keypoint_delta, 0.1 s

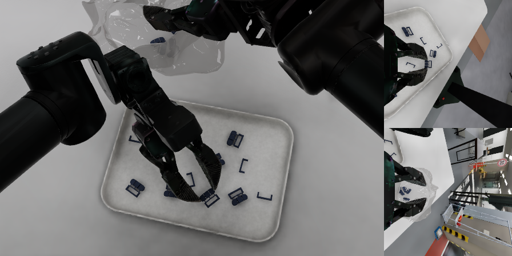R -109 688 506, -73 48 49, 53 -6 85, 37. L -39 818 221, 39 79 -48, -79 1 -62, 27. Camera 852, -7 92 37, 100 7 0

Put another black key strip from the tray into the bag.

R501464485501508493505506501 L496501500517496506497496494
